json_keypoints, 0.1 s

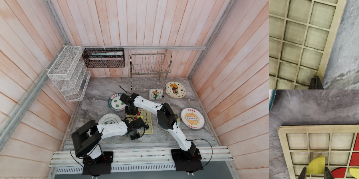R 304 76 30, 1 6 -100, -2 -100 -6, 23. L 152 41 19, 14 -23 -96, -96 -26 -8, 1. Camera -107 68 892, 62 -3 -78, -3 -100 1
{"right": {"points": [303.0, 68.5, 149.4, 304.4, 97.4, 30.9, 303.5, 54.1, 28.3]}, "left": {"points": [134.5, 68.8, 134.8, 141.3, 38.1, 18.6, 161.8, 43.7, 20.2]}}

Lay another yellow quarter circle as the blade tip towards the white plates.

{"right": {"points": [303.3, 67.5, 141.7, 304.1, 90.1, 22.8, 303.4, 57.6, 21.0]}, "left": {"points": [131.2, 76.0, 117.6, 132.0, 54.5, -0.9, 153.1, 60.2, 0.2]}}
